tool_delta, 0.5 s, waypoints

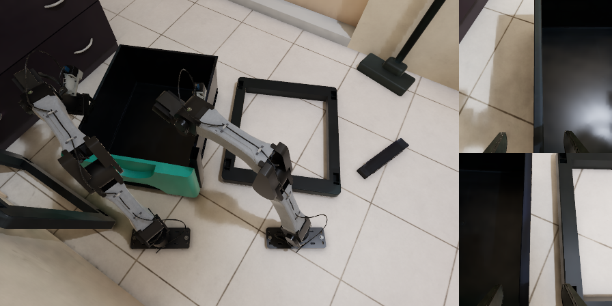R -91 758 513, 11 78 62, 99 -3 -14, 50. L -488 759 588, 11 75 65, 99 0 -16, 50. Camera 994, 0 89 46, 100 0 0

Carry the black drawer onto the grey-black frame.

R500492502499505505499 L500500500500500500501
